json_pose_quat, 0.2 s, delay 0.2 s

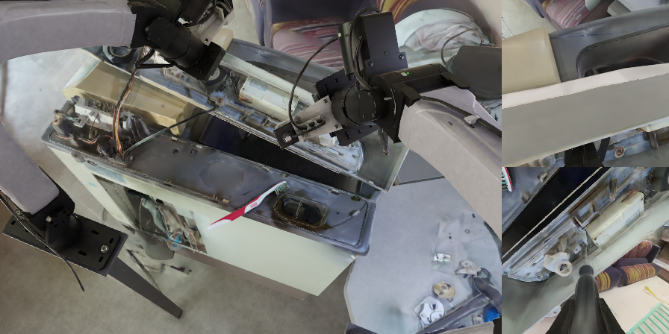R 326 -60 164, 43 33 -84, 52 67 53, 24. L 378 184 113, 48 -12 -87, -26 -97 -1, 0. Camera -76 -77 705, 42 16 -89, 36 -93 0
{"right": {"position": [0.326, -0.060, 0.164], "rotation": [0.154, 0.329, 0.901, 0.237], "gripper": 0.024}, "left": {"position": [0.378, 0.184, 0.113], "rotation": [0.030, 0.958, -0.126, 0.256], "gripper": 0.000}}

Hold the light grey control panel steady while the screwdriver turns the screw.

{"right": {"position": [0.322, -0.058, 0.164], "rotation": [0.151, 0.324, 0.902, 0.242], "gripper": 0.000}, "left": {"position": [0.372, 0.186, 0.104], "rotation": [0.026, 0.962, -0.128, 0.242], "gripper": 0.001}}
